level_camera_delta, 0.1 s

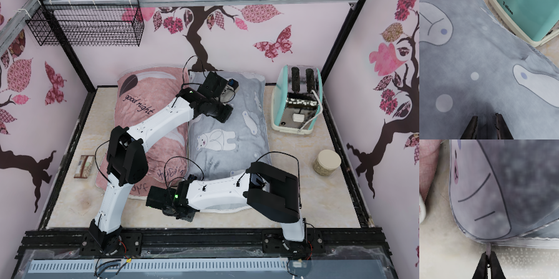R -121 845 284, -18 95 24, 92 25 -29, 4. L 52 698 608, 44 75 49, 74 1 -68, 20. Camera 869, -1 82 57, 100 2 0

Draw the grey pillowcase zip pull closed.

R487498505500503505496 L508489509505500496501
